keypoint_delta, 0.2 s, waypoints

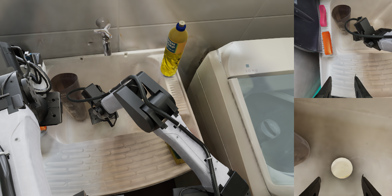R -100 871 417, -13 94 31, 93 0 38, 64. L -187 473 230, -8 90 42, 99 1 16, 35. Camera 902, 9 86 51, 99 -11 0

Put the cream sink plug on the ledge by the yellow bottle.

R499503501504501503496500499 L500500500504500501495500500
